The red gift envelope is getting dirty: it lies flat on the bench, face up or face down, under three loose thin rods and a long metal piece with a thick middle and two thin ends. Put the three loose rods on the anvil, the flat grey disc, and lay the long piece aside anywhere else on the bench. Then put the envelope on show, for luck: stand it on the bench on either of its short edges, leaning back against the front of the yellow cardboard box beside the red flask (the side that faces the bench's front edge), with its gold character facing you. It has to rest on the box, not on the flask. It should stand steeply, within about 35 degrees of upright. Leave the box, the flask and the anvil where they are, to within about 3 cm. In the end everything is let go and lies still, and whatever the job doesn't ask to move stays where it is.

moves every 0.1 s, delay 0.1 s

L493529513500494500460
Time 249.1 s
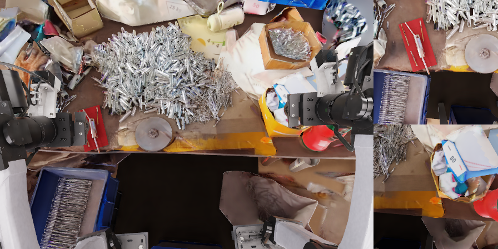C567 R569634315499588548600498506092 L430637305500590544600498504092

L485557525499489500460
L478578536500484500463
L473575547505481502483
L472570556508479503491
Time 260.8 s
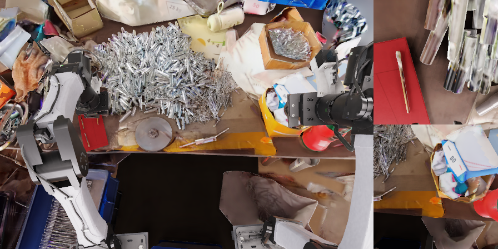C567 R569634315499588548600498506092 L423704342505600501598495519029

L473493518506498507500
L479489517507499507500
L481487516507500507500
L481487516507500507500
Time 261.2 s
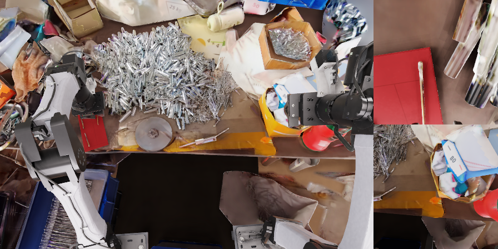C567 R569634315499588548600498506092 L421705343505600500598495521029

L481487516507500507500
L481487516507499507500
L483489514506499506500
L488493511505499504500
L493496508504500503500
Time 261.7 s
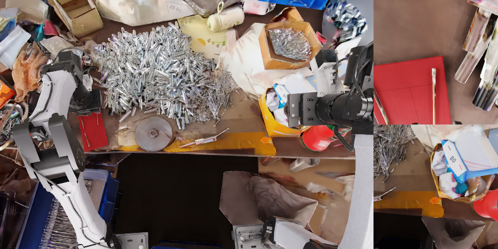C567 R569634315499588548600498506092 L418703345501600504598498521029

L497498506503500502500
L499499505
L500499504
L501499503
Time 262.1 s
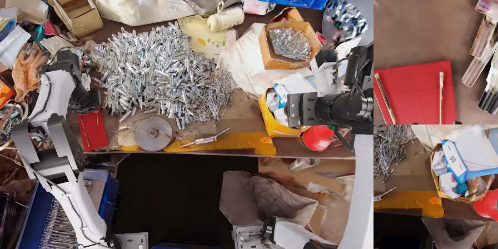C567 R569634315499588548600498506092 L416703346499600505598500521029

L502499501
hold
hold
L502499499
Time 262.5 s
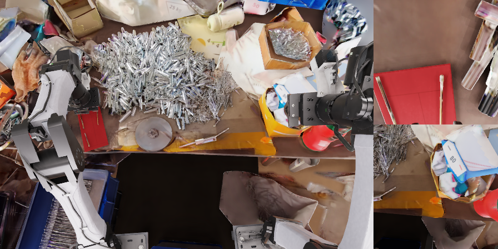C567 R569634315499588548600498506092 L416703347499600506598500521029

L502499499
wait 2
L503508498498500499500
L504517496495500498500
L504524494493500498500
L504531492492500497500
L504534492491500497500
L504532491491500497500
L504524493493500498500
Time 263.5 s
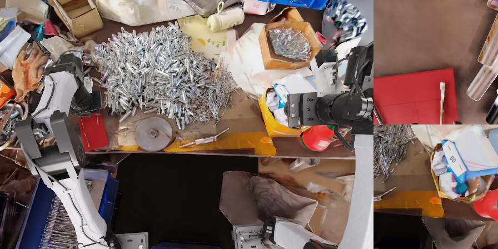C567 R569634315499588548600498506092 L417709345500600500598500521029

L503516496496500498500
L503510498
L503509498
L502509498
L502509498
L502509498498500499471
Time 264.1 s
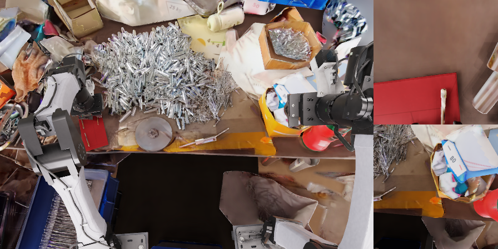C567 R569634315499588548600498506092 L417711344501600498598499521029

L502509498498500499471
L501509497497500500490
L500509496
L500508496
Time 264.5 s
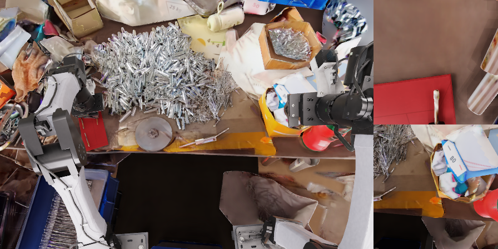C567 R569634315499588548600498506092 L418711345502600499598498521003

L500508496
L500508496
L500508497
L500508496
L500508496
L500508496
L500508496
L500508496
L500508496
L500508496
L500508496
L500508497
L500508496
L500508496
L503486497
L505463497
L527452491499505500497
L549443483500510500497
L577451471501516500497
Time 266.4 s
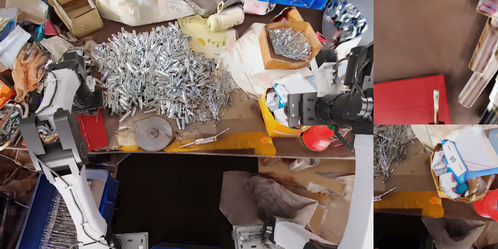C567 R569634315499588548600498506092 L422708345502600497598498517003

L593455466503520500497
L596463465506521500497
L592470472509520499497
L581478480510518498497
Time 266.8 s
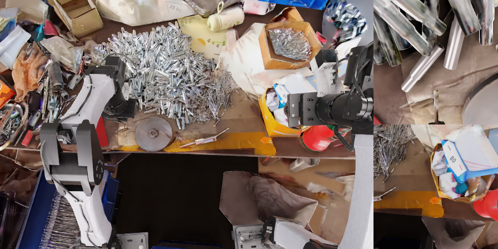C567 R569634315499588548600498506092 L454702332501600493600499490003

L573481485511516498497
L554491491510509498497
L539499494509504497497
L521500500509499497497
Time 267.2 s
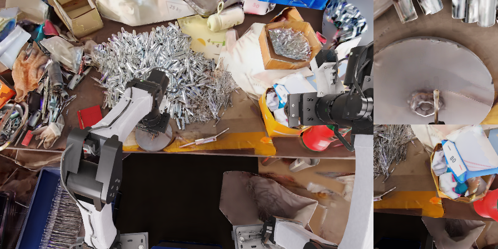C567 R569634315499588548600498506092 L475705326500600496596499472003

L511499504509497497497
L507493507508497497497
L505488507507498498497
L504485506506498498497
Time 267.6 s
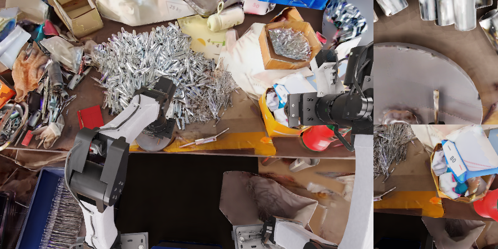C567 R569634315499588548600498506092 L476709326501600499597499474003

L503485503505499498497
L503485502505499499497
L503485502504499499497
L502485501504499499497
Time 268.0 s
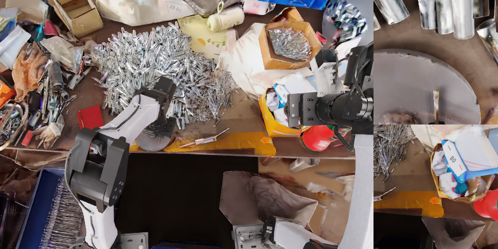C567 R569634315499588548600498506092 L477709326501600499597499475003

L501486502504500499497
L500488501503500499497
L500493501
hold
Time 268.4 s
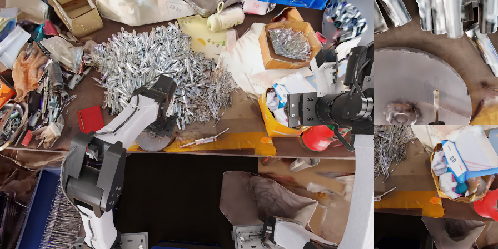C567 R569634315499588548600498506092 L477705327503600504597498475003

L499502499
L499502499
L499502499
L499502499
L499502499
L499502499
L499502499
L499502499
L499502499
L501507496498500501497
L502513492496500502497
L502516491495500502497
L501520491494500502497
L499521491494499502497
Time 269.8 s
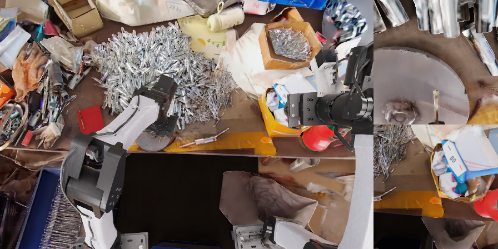C567 R569634315499588548600498506092 L478706327502600503597499475003

L498521491494499502497
L499516493495499502497
L500513495496500501497
L500511496497500501514
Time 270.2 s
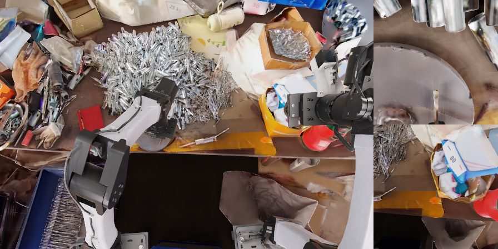C567 R569634315499588548600498506092 L478708325501600500597499475003

L500509496497500501508
L500509496497500501505
L500509496
L501508497
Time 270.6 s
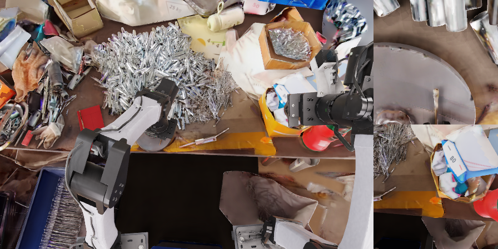C567 R569634315499588548600498506092 L477709325501600499597499475011

L501506497
L501505498
L502493501502500499500
L503480504506500498500
L504467507510500496500
L505455509513500495500
L481451514512496495511
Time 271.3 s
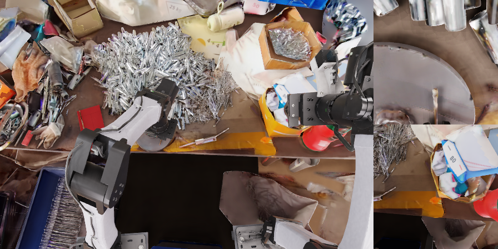C567 R569634315499588548600498506092 L478706326502600502597499475011

L456455517509493496511
L427470519505485498506
L410479519502478499500
L409481520502475499500
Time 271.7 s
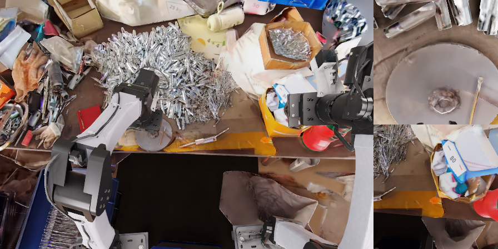C567 R569634315499588548600498506092 L463700330502600507599498487021

L412482520502475500500
L415487520501475500500
L414496517498474500500
L422504513497477499500
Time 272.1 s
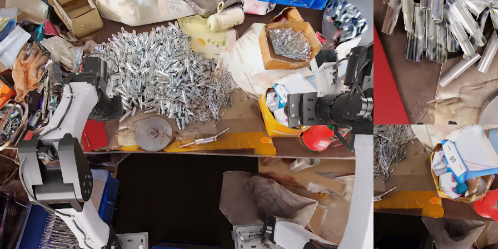C567 R569634315499588548600498506092 L434696338500600509598498517021

L429507511497480500500
L444510507498488500500
L455511506499494500500
L468509504
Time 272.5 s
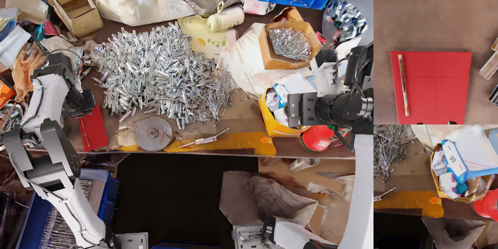C567 R569634315499588548600498506092 L410702342499600506592499539021

L476506504
L485500504
L490496504
L493494504
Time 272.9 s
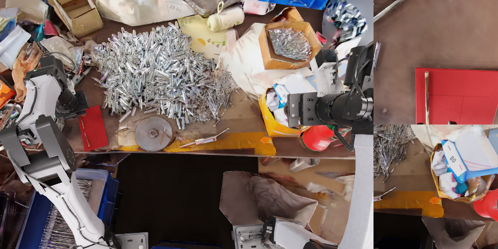C567 R569634315499588548600498506092 L406705343499600505592499539021

L493494503
L493495502
L493495502
L494496502
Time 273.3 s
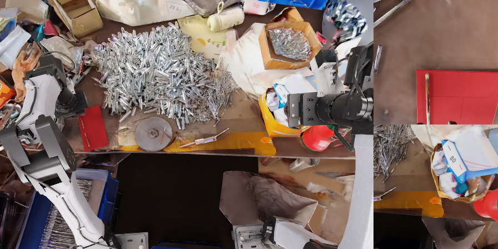C567 R569634315499588548600498506092 L405704343498600506592499538021

L496497501
hold
hold
L502501499
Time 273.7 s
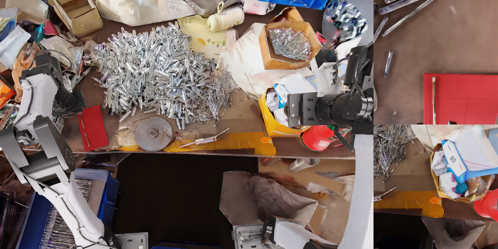C567 R569634315499588548600498506092 L404703344498600507593499538021

L501501499
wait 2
L501509497498500499500
L501517494496500498500
L502525492494500497500
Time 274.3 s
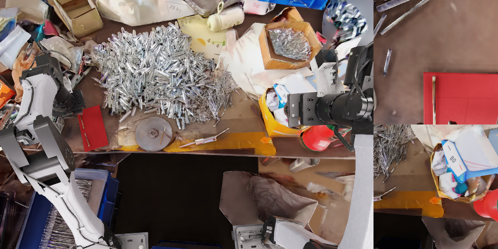C567 R569634315499588548600498506092 L404704343499600505593499538021

L503528491493500497500
L503526491494500497500
L503523492495500498500
L502515494497500498500
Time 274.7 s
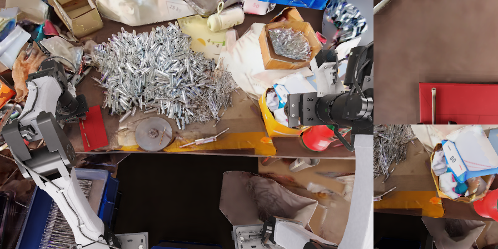C567 R569634315499588548600498506092 L404711342501600499593500538021

L502513494497499499500
L502513494497500499500
L502512494497500499500
L502513494497499499500
L501513494497499499500
L502512494497500499478
L502512495497500499478
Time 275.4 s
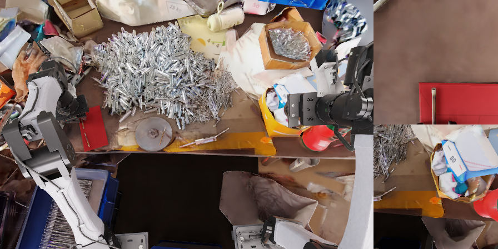C567 R569634315499588548600498506092 L405711342501600500593499538007

L501512494497500499493
L500512494497499500500
L500511494497499500500
L500512494497500500500
L502491495497500500497
L503470496497500500497
L513456497497505500497
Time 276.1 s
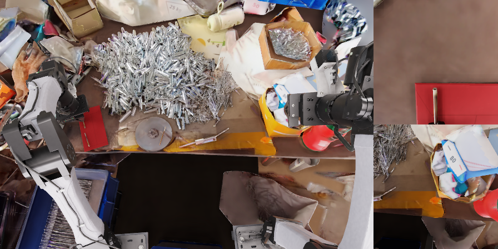C567 R569634315499588548600498506092 L405711342502600499593498538003

L522444498498511500497
L537448499501526501497
L552456499503541502497
L562460499506551502497
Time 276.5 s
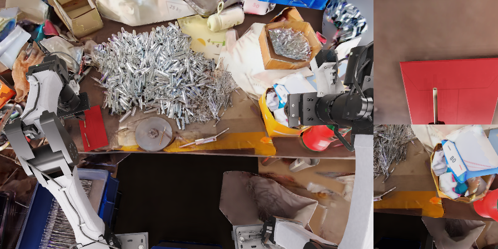C567 R569634315499588548600498506092 L411706340504600493596498527003

L564460500508555502497
L560460505511556502497
L557463509513556501497
L557466511514556501497
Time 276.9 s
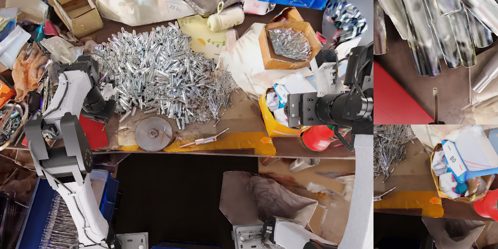C567 R569634315499588548600498506092 L433704336502599488594495467003

L558467512515556500497
L559467513515556499497
L559467513515556499497
L552471513515552498497
